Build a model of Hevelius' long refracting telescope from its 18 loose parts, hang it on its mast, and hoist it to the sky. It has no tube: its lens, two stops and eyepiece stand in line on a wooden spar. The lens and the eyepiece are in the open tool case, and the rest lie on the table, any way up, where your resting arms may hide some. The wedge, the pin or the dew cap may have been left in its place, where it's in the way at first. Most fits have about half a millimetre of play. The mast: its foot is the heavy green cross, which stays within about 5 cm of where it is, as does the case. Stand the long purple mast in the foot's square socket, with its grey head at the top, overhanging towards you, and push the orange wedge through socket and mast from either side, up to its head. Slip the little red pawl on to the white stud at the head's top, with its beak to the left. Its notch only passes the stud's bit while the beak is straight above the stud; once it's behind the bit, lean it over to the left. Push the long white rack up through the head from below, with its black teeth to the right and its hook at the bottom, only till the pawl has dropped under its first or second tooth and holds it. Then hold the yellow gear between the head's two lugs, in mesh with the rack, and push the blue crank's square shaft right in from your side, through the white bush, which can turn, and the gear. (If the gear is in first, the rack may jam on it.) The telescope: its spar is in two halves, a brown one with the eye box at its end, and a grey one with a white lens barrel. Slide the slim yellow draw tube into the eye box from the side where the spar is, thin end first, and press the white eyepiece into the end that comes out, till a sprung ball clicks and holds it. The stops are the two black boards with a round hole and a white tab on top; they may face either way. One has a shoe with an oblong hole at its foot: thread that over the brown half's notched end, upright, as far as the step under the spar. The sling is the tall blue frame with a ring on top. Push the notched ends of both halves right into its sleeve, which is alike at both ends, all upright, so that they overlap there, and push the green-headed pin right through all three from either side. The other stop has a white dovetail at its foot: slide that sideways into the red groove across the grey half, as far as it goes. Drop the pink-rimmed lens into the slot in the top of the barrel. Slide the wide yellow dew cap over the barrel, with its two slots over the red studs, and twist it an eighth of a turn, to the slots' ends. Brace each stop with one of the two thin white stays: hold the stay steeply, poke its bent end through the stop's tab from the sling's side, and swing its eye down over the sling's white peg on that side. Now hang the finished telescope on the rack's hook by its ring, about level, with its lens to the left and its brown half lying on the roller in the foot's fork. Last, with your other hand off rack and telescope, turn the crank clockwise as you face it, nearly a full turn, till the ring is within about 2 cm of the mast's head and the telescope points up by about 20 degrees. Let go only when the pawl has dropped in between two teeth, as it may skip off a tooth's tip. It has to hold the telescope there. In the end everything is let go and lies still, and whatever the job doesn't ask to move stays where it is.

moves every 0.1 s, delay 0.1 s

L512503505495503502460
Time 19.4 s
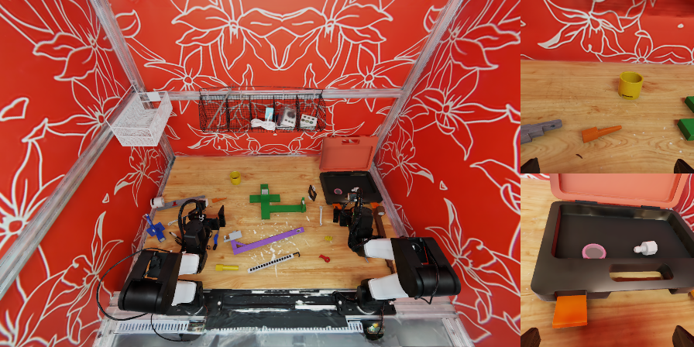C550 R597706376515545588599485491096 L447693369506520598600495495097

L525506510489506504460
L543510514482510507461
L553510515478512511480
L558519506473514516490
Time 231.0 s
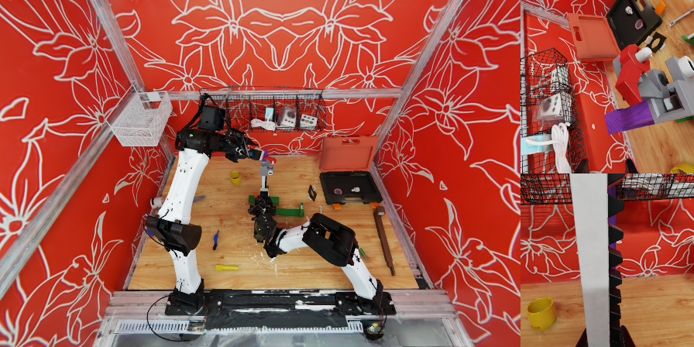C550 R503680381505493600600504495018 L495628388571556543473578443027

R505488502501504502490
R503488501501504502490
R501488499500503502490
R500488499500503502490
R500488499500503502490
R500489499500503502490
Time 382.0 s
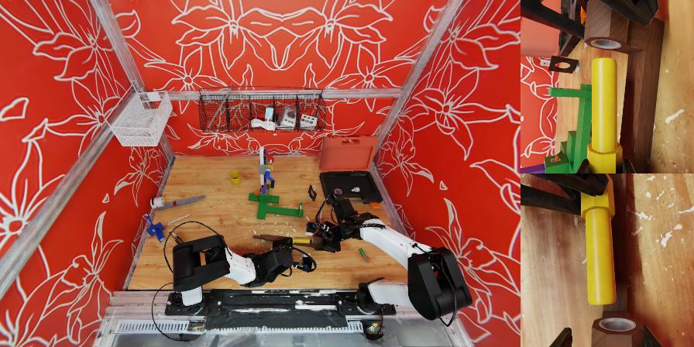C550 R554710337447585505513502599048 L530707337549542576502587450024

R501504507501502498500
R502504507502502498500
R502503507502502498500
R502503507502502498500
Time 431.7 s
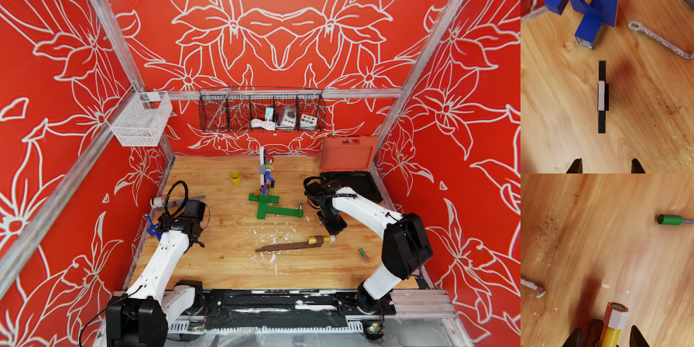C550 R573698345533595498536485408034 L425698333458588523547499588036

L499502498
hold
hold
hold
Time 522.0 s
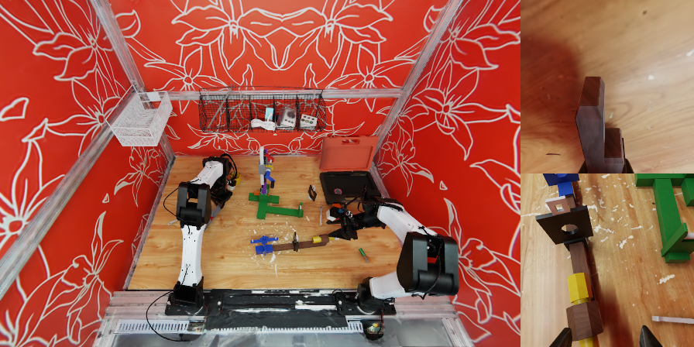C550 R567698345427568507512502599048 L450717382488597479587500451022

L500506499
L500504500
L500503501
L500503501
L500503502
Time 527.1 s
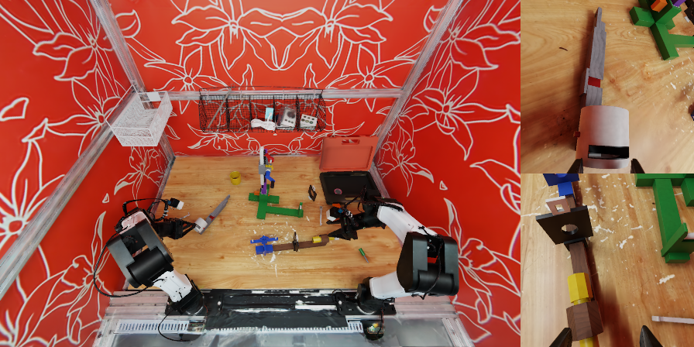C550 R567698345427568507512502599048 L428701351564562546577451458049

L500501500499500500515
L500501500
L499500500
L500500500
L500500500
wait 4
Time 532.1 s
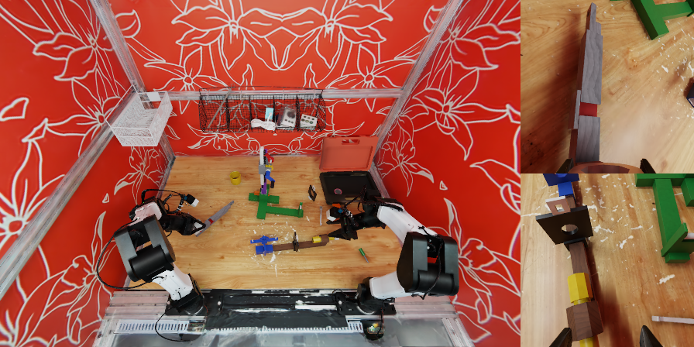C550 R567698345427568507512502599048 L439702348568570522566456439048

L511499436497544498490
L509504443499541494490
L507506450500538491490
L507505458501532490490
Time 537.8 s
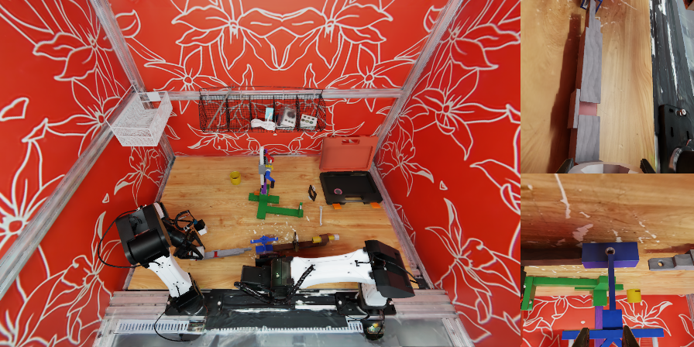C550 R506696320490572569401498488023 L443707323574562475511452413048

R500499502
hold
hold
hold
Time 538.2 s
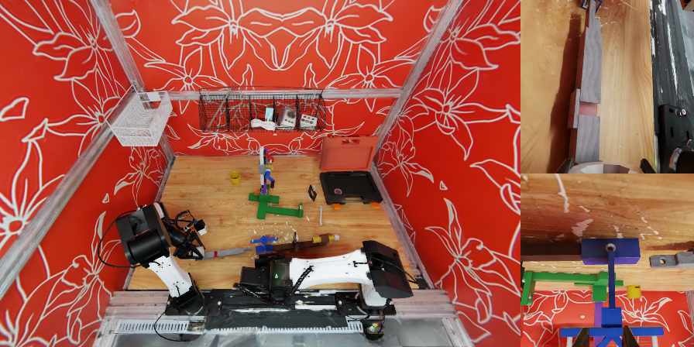C550 R506696320490570570401499488023 L443707323574562475511452413048

hold
R500504505
R500508511
R499514516500501501500
R500517518
R500515515
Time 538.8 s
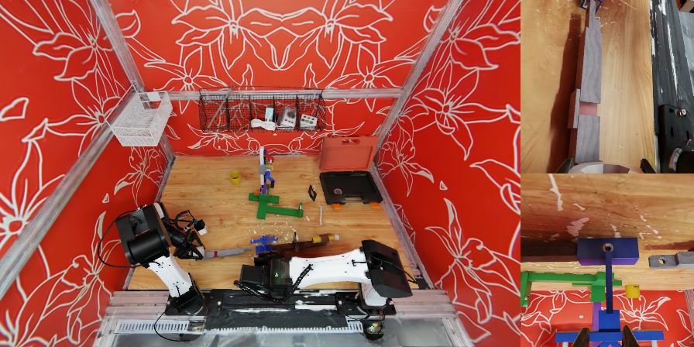C550 R506698323490570571401498488023 L443707323574562475511452413048

R499512512
R498511510
R499511510
R500511509
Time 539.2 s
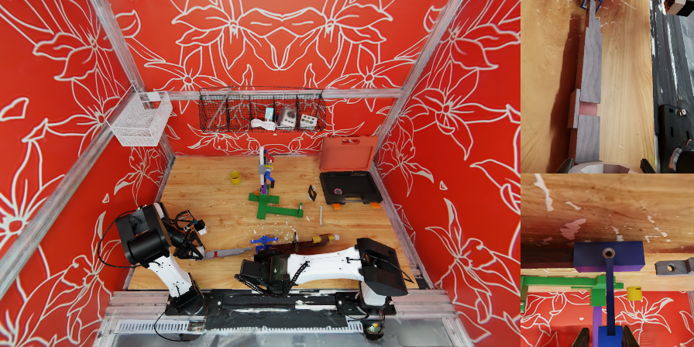C550 R505701326490569571401498488023 L443707323574562475511452413048

R501511509
R501511508
R501512508
R501511506
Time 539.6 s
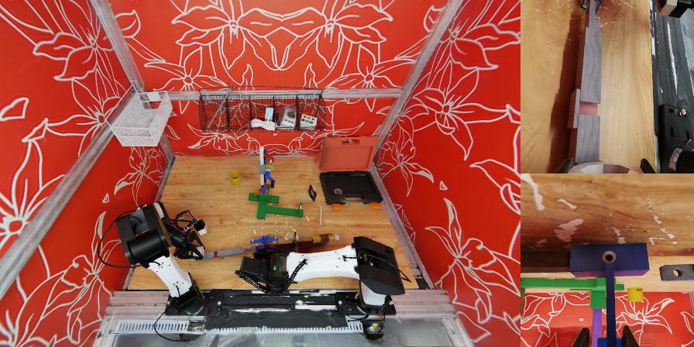C550 R505703329490569572401498488023 L443707323574562475511452413048

R501508504
R501507502
R501506502
R502506502
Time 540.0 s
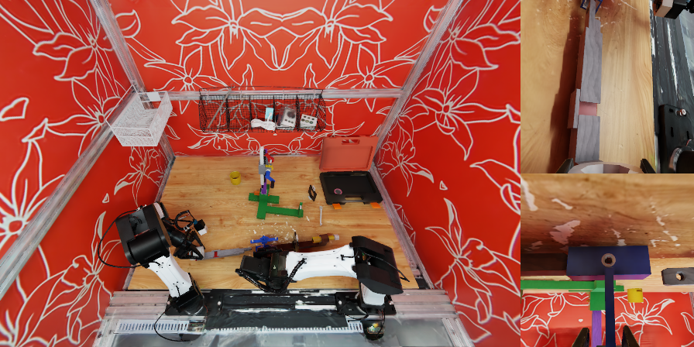C550 R504703329490569572401498488023 L443707323574562475511452413048

R502506501
R502505501
R501504500
R501502500
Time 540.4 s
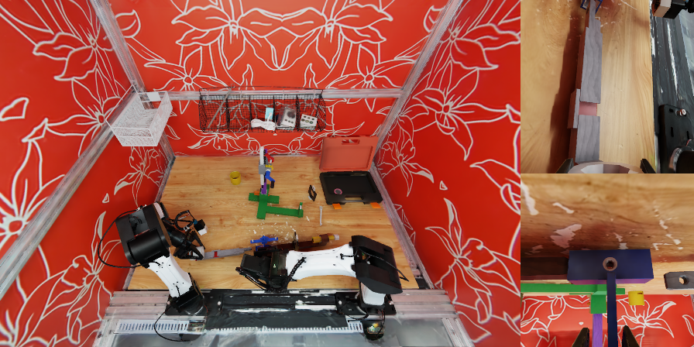C550 R505705330490570571401498488023 L443707323574562475511452413048

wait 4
R498498498500499500500
R496497496
R495496496500498499500
R495496496
R496496497
R496496497
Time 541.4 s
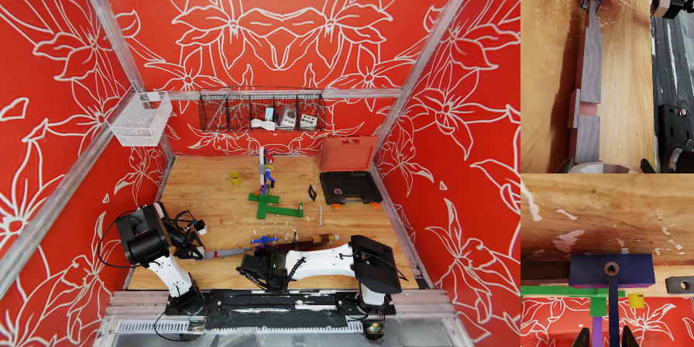C550 R505705330490571570401499488023 L443707323574562475511452413048

R496495498
R496495497
R496496498
R498498498
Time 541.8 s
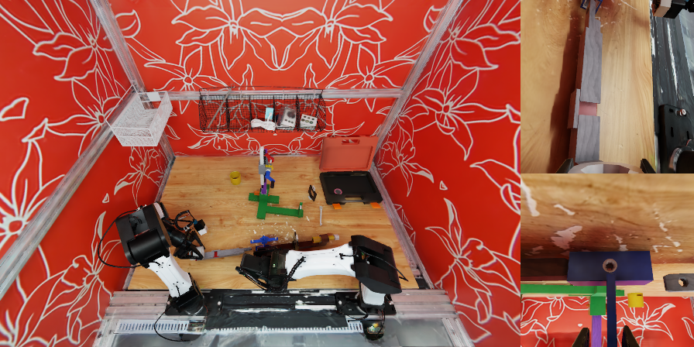C550 R504704330490571570401498487023 L443707323574562475511452413048

R499500498
hold
hold
hold
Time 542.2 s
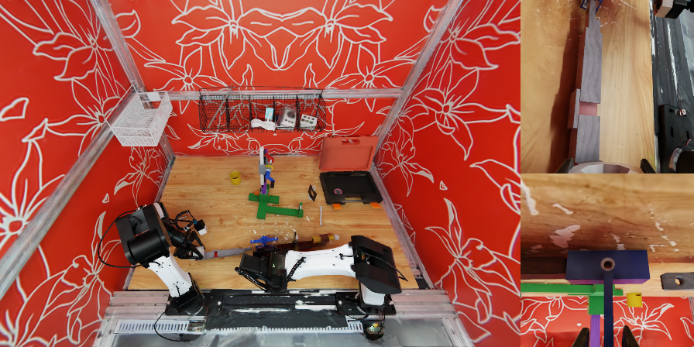C550 R504704329490571570401499487023 L443707323574562475511452413048

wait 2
R500500500500501500478
R500500500500500500478
R500500500500500500494
R500500501500501500495
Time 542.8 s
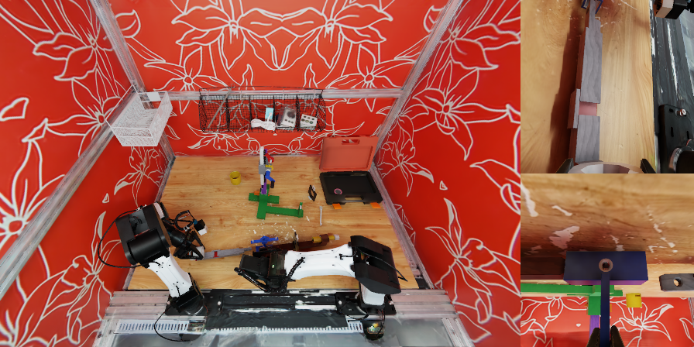C550 R504704329490571570401499487006 L443707323574562475511452413048

R500499501500501500495
R500499501500501500495
R501499500
hold
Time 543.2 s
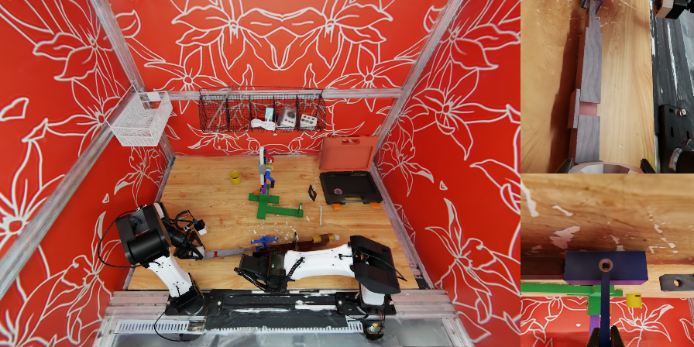C550 R504704329491571570401500487006 L443707323574562475511452413048

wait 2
L503502500
L505505500
L505505500
L506506500500500501490
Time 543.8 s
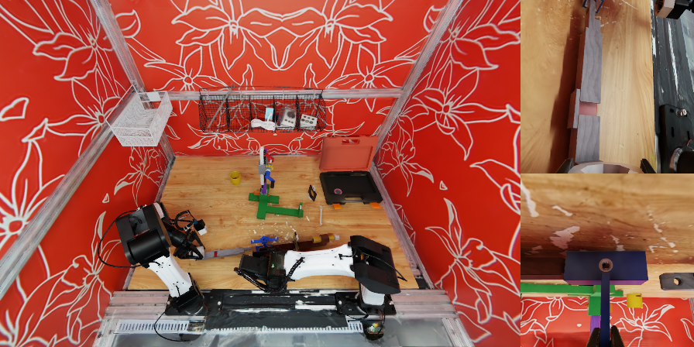C550 R504704329491571570401499487006 L443707324574563475512452413048

L509507499
L510507498
L511505499
L512503500
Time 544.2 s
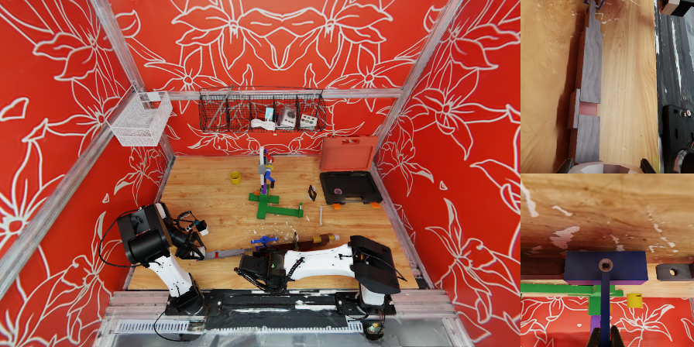C550 R504704329491571570401499487006 L445709323573563474512451414048

L510502500
L508501500
L506501500
L505501500
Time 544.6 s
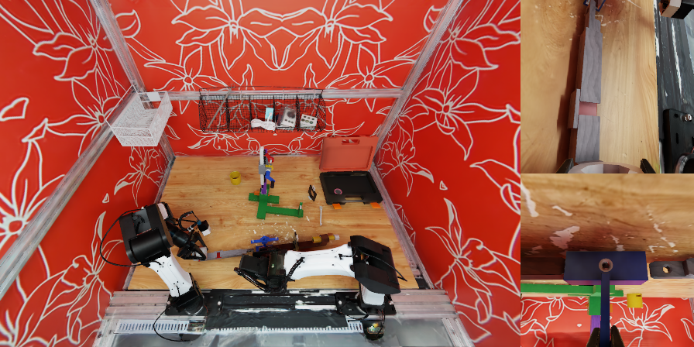C550 R504704329491571570401499487006 L446709323573563474512450414048

L505501500
L505501500
L504501500
L503501500
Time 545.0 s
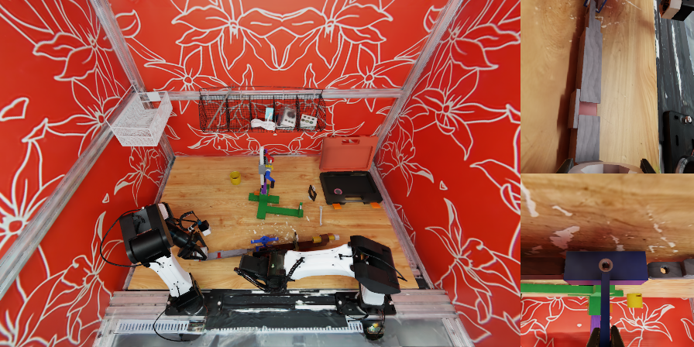C550 R504704329491571570401499487006 L447709323574563474512450414048

hold
hold
hold
hold
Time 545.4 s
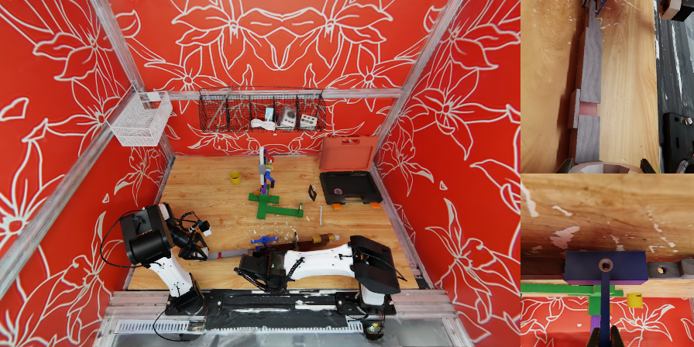C550 R504704329491571570401499487006 L447709323574563475512451414048

L502501501
L504500502
L505500502500501500490
L506500503
L506500503
L505499503
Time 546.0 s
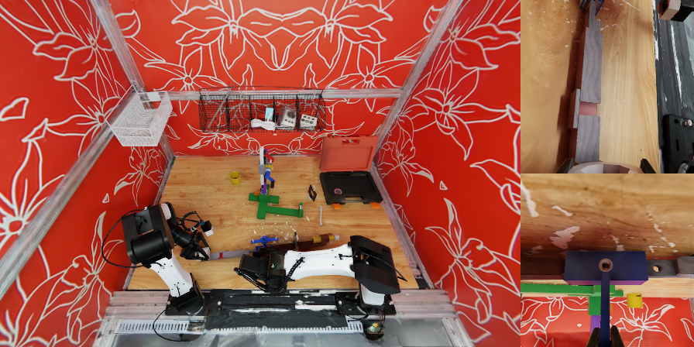C550 R504704329491571570401499487006 L449709323573563473511451414048

L503499503
L501500502
L500500502
hold
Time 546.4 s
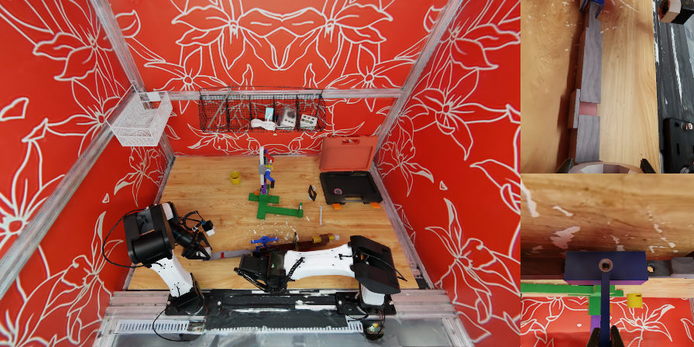C550 R504704329491571570401499487006 L450709323573563473511450414048

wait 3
L503500502
L506500502
L510500502
L513500502
L514500501
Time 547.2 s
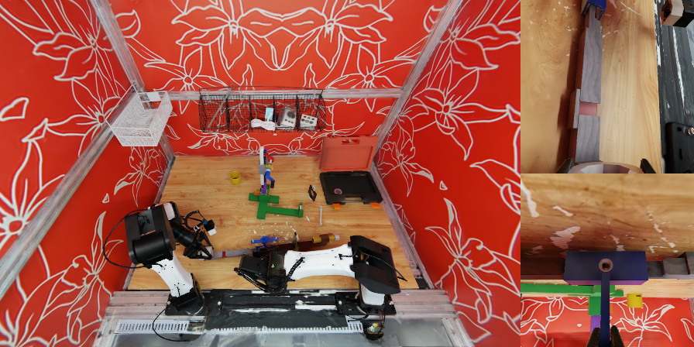C550 R504704329491571570401499487006 L452709324573563474511452413048

L514501501
L513501501
L513501501
L509501501498499500490
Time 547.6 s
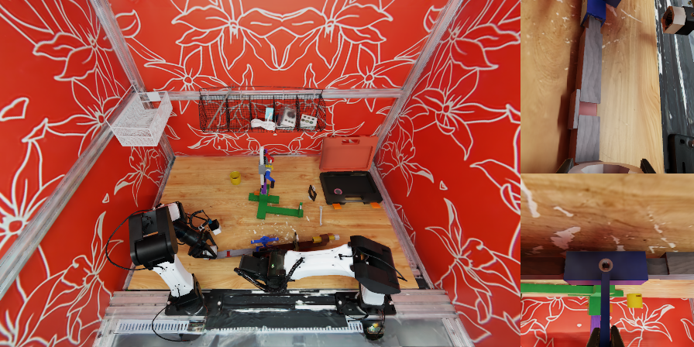C550 R504704329491571570401500487006 L457709325573563474511452413048

L508501500
L508501500
L508501500
L508501500
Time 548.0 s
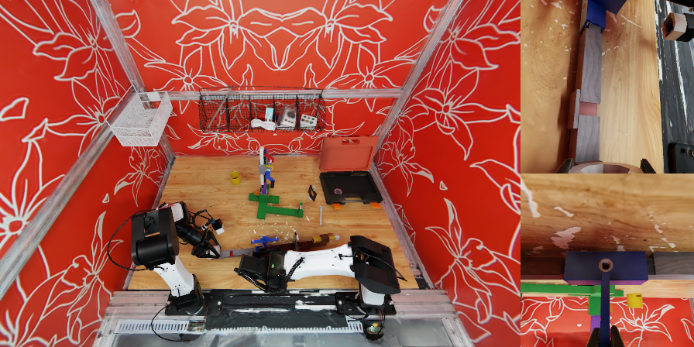C550 R504704329491571570401500487006 L460709325574563474511451414048

L507502500
L505502500
L503502500
L502502500
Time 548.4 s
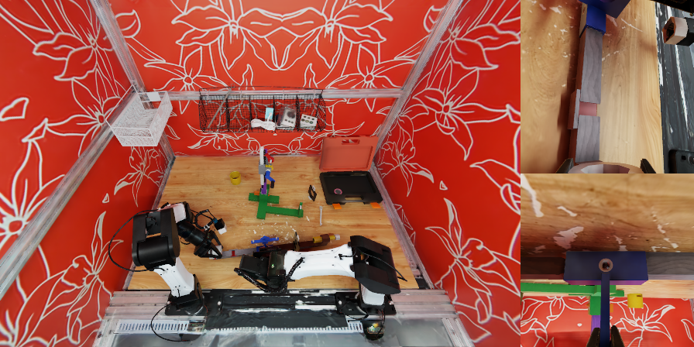C550 R504704329491571570401501487006 L461709325574562474511451414048

R498500501
R498500500
R498500500
R497500500
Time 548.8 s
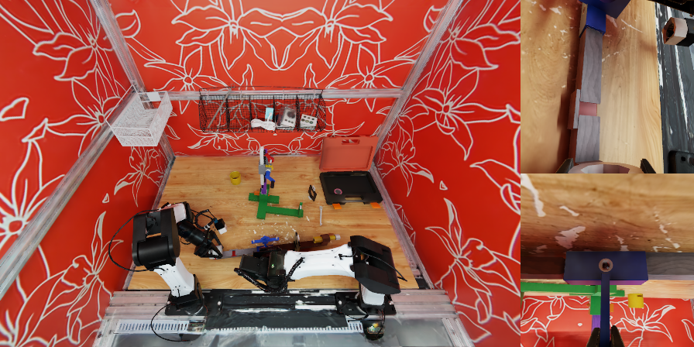C550 R505704329492571570401501488006 L461709325574562474511451414048

R497500500
R497500500
R497500500
R497500500
R497500500
R497500500
R497500500500499502495 L500501500500499499490
R496500500500499503495 L500501501500499498490
R496500499500499504495 L501501501500499497490
R496500499500499504495 L501501501500498497490
R495500499500499505495 L503501501500499496490
R495500499500499505495 L504500501500499496490
R494500499500499506495 L505499501500499496490
R494500499500500506495 L506499502500499496490
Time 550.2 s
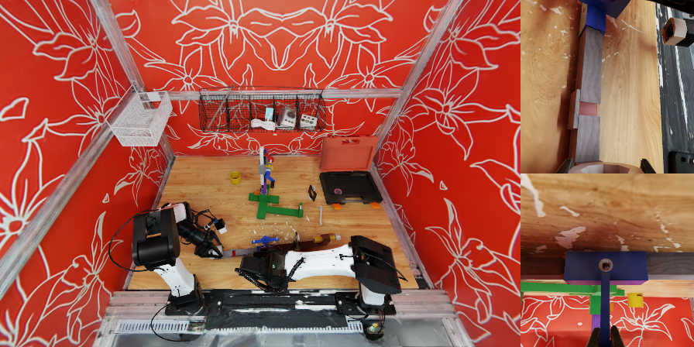C550 R505704329491570571401500487006 L461709325574562474512450414048

R493500499499500505495 L506499502500499496490
R493500499499500505495 L506499501500499496490
R493500499499500505495 L505499501501499496490
R493500499499500505495 L505499501501499496490
R493500499499500505495 L506499501500499496490
R493500499499500505495 L505499501500499496490
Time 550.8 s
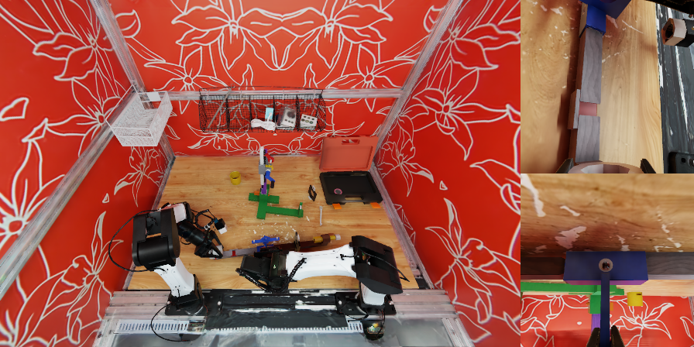C550 R505704329490570571401500487006 L461709325574562474512450414048

R494499499499500505495 L505499501500499496490
R494499499499500504495 L505499501501500496490
R494499499499500504495 L505499501501500496490
R494499499499500504495 L505499501500500496490
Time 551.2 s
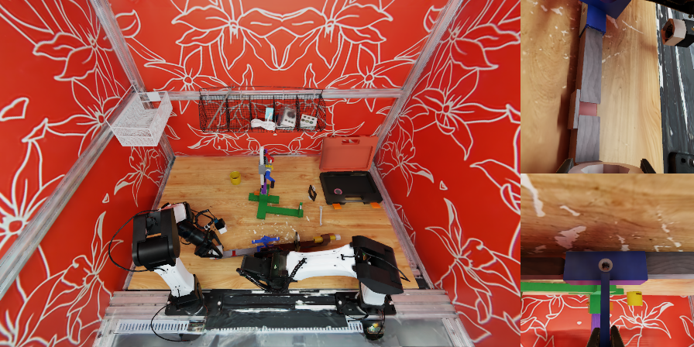C550 R505704329490570571401499486006 L461709325574562474512450414048

R494499499499500504495 L505499501500500496490
R494499499499500504495 L505499501501499496490
R494499499499500504495 L505499501501500496490
R496500499499500503495 L504499501500500497490
R498501500 L503500501500500498490
R500502500500500503495 L502500500
R501502500 L502500500501500499490
R501502499
R501502500
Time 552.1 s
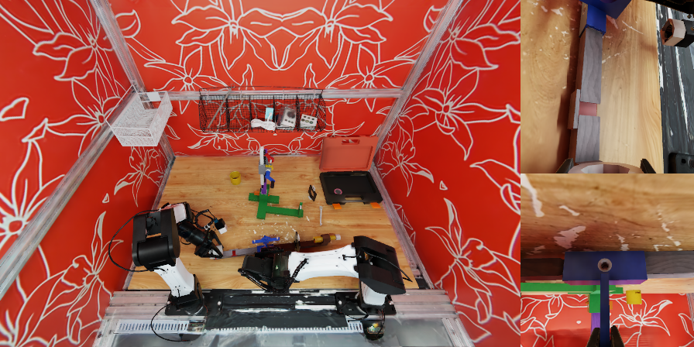C550 R505704329488569571401497486006 L462709325574562475512451414048

R500502500
R500502500
R500503499
R500502499
R500502499
R500502500
R500502500
R500502500
R500502499
R500503499
R500502499
R500502500499503500495 L501500504500503499490
R500502501499505500495 L500500508500505499490
R500502501499508500495 L500500513500507499490
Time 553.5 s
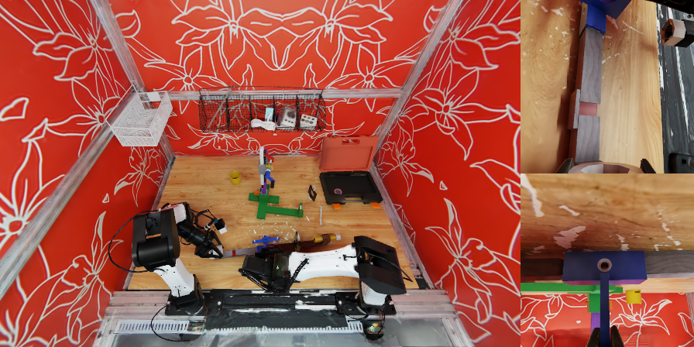C550 R505704329488569572401497486006 L462709326574562474512451414048

R499502501499509500495 L499500515500509499490
R498502500499508500495 L499500512501507499490
R498502500499508500495 L499500510501507499490
R498502499499507500495 L499500509501507499490
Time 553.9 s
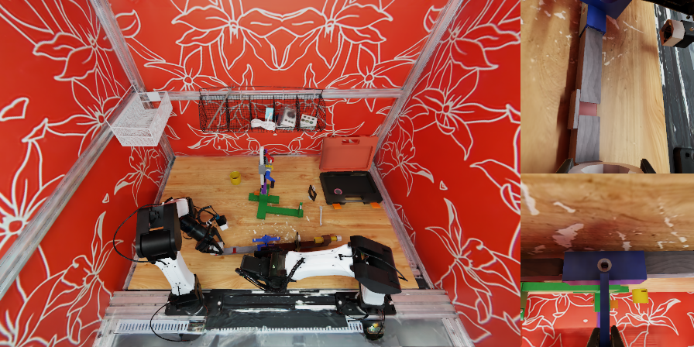C550 R505704330493568573400498492006 L462709329572562470507450413048

R498502499498508500495 L499500510500507499490
R498502499498508501495 L499500510500508499490
R498502499498508501495 L499500510500508499490
R498502498498506501495 L499500507500506499490
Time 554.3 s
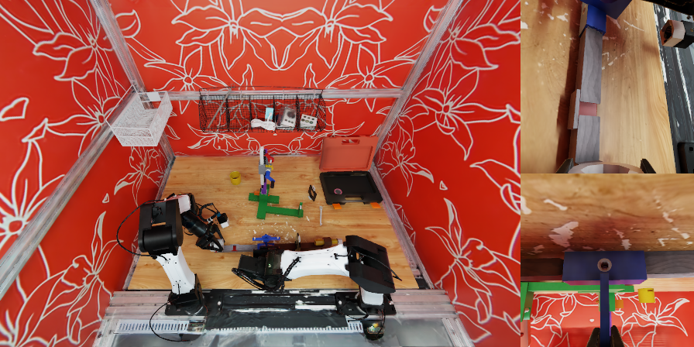C550 R505704331497568573400498498006 L461709332571562466502450413048

R498502497498504500495 L499500503500504499490
R498502497498503500495 L499500501500503499490
R498502497499503500495 L499500501500503499490
R498502497499503500495 L499500501500503499490
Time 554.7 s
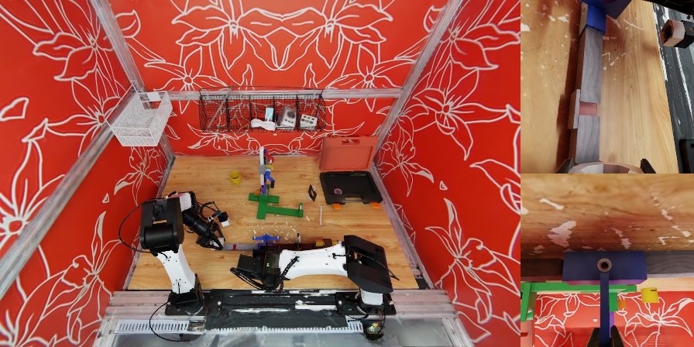C550 R505704331498568573400498500006 L461709333570562465501450413048

R499502497 L499500501500503499490
R499502497
R499502497
R499502497
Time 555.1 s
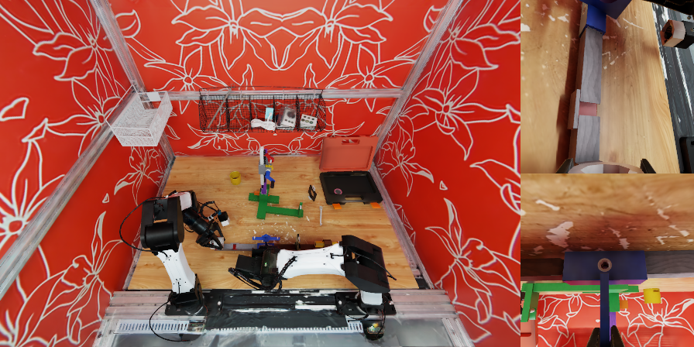C550 R505704331500569573400498502006 L461709333570562464499450413048

R500502498
R500502499
hold
hold
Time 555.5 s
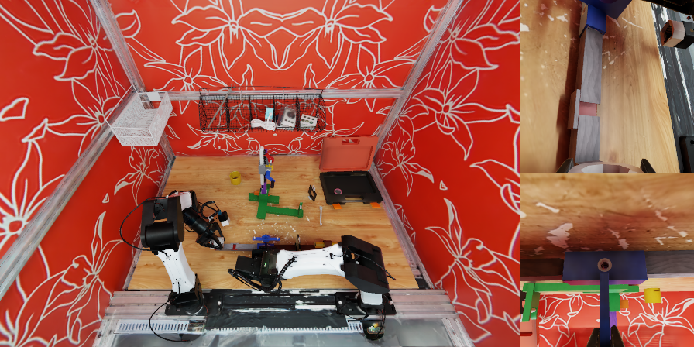C550 R505704331500569573400498502006 L461709333570562464499450413048

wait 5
R500501499499500500517
R500501499499500501517
R501501500500499499513
R507500501501497493500
R507500501501497493500
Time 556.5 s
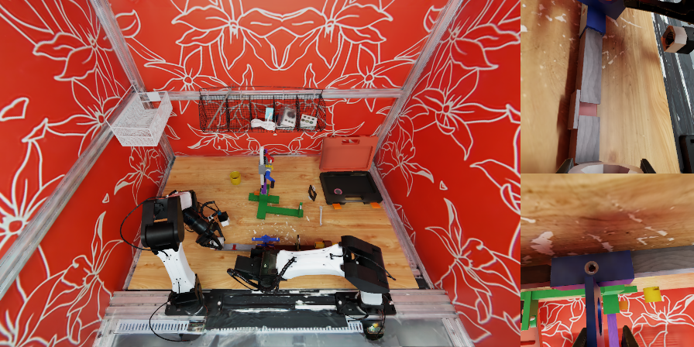C550 R503705330497570572401491505022 L461709333570562463498451413048

R507500501501497493500
R508493494501498494500
R508486488500499494500
R518477487498506497500
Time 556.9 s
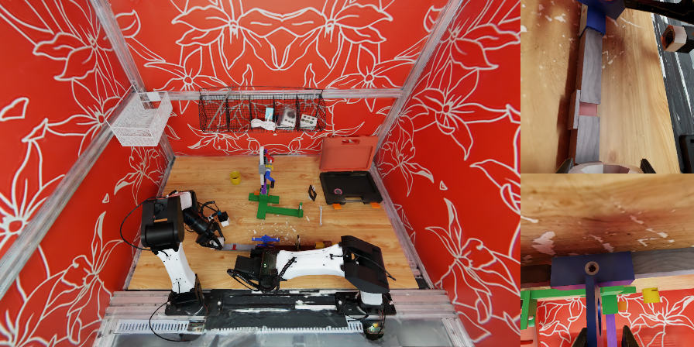C550 R503705329497570571400493502023 L461709333570562463497451413048

R529468490497513499500
R547464498495525503500
R564461504494535505500
R579463507493541504500
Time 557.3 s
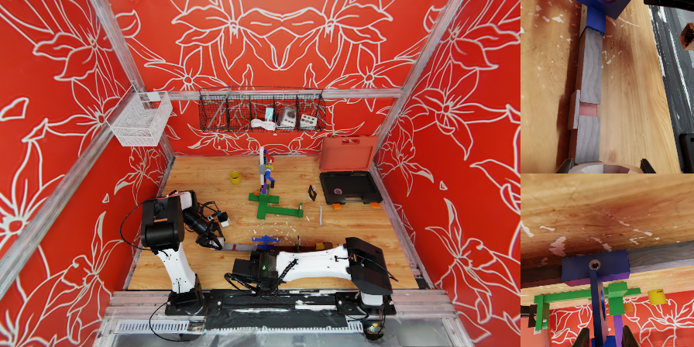C550 R505699324500576565403484518023 L461709333570562463496451413048

R587468510492546504500
R589473508492547503500
R589476505492548503500
R589481502492548503500
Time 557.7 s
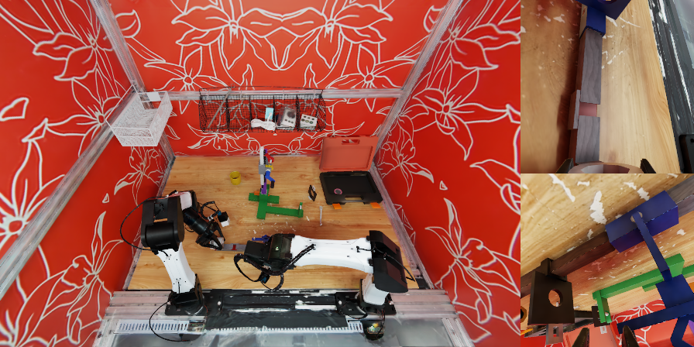C550 R522692328514584552423476559023 L461709333570562463497451413048

R590485499492548502500
R589489497492547501500
R586491495492547501500
R583494493493546502500
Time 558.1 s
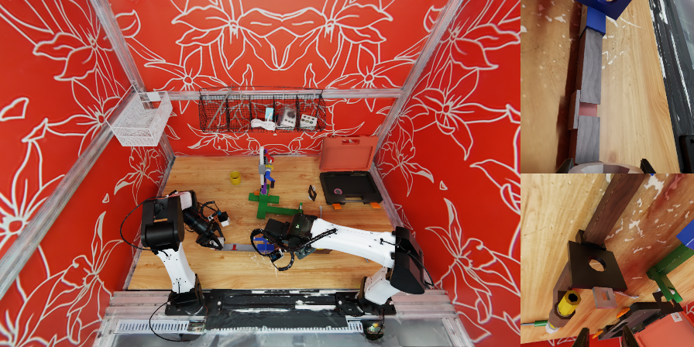C550 R542690332523591534462476589023 L461709333570562463498451413048

R581495492493546502500
R578498490493546502500
R576500489492546502500
R574504486492545502500
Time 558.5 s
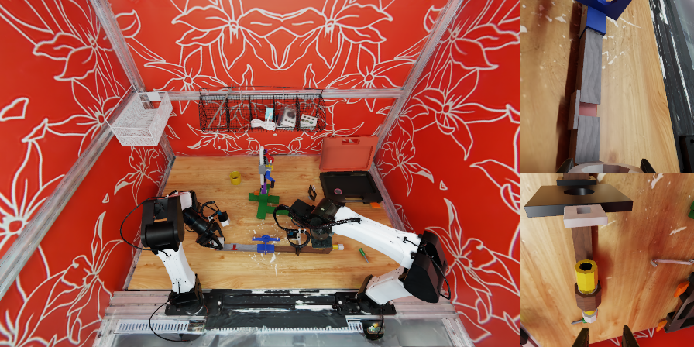C550 R561691335524596518511479597023 L461709333570562463498450413048

R572505485492544503500
R568508484492543504500
R564510485493543505500
R560513485493542505500
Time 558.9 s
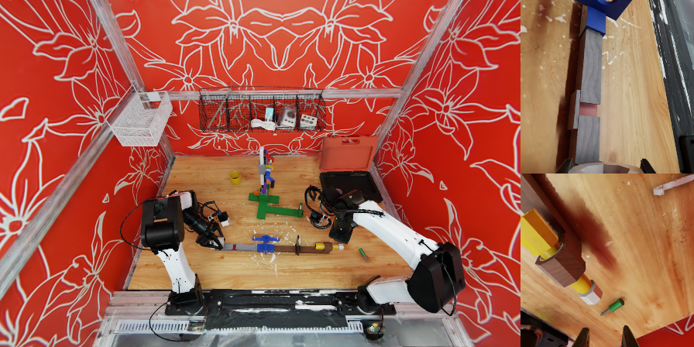C550 R581695337519598503557487581023 L461709333570561463498450413048

R557515485493542505500
R551517485493538505500
R545519484493535505500
R532525482492526504500
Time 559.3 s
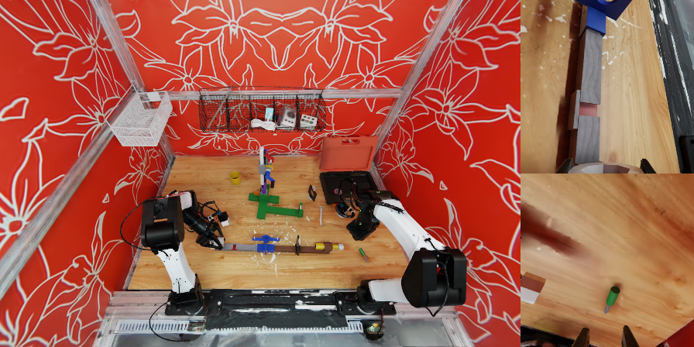C550 R598700338509600496587494549023 L461709333570561463498450413048

R523527480492519503500
R512518480492510501500
R507508480493506500500
R505501481493504499500
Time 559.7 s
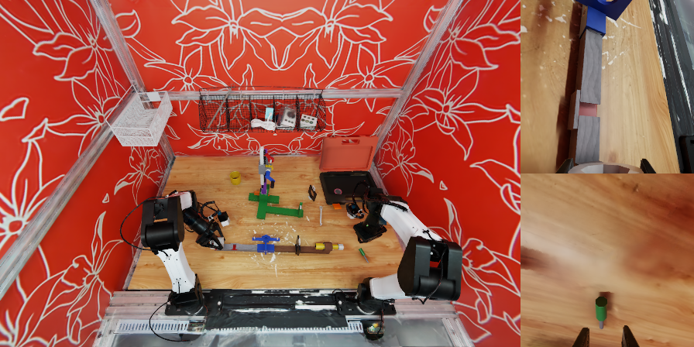C550 R602707339504600495593499537023 L461709333570561463498450413048

R505500478492503498500
R505500476491503498500
R505500474490503498500
R505499476491503498500
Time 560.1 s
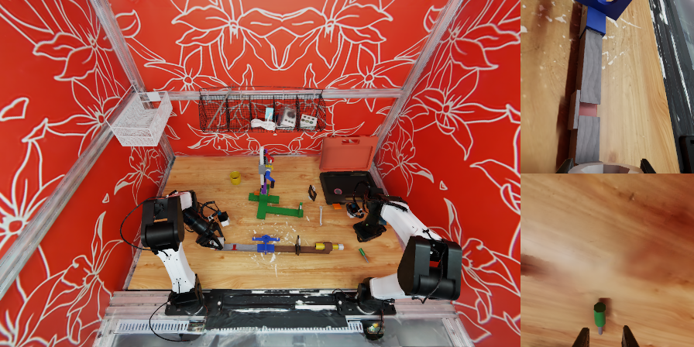C550 R602708339503600495594499535023 L461709333570561463498450413048

R504497480492502498500
R502497484494501499500
R501497489496500499500
R500498494
